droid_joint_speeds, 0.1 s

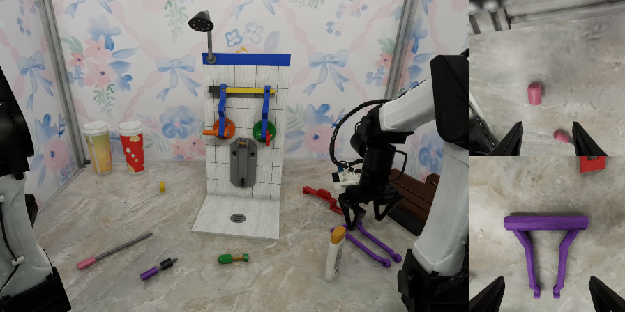R joints -3 90 59 -58 0 -27, 262 -316 62, -1 0 -100, 41 -91 0, 88. L joints 42 77 52 -61 2 -41, 169 450 82, 6 0 -100, 99 -12 6, 51. Camera -317 18 484, 92 -2 -40, -2 -100 1

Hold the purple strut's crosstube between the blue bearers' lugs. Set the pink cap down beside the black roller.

[0.00, 0.00, 0.00, 0.00, 0.00, 0.00, 0.03, 0.02, 0.04, -0.10, 0.11, -0.01, -0.02, 0.45]
